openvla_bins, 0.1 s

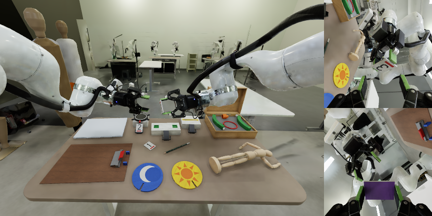R 4 -6 616, -97 19 -16, 21 97 -12, 59. L -68 -19 632, 97 20 -16, 8 -82 -56, 64. Camera 555, 1 -89 -46

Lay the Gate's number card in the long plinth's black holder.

128 128 128 153 125 138 60 128 129 127 103 123 126 199
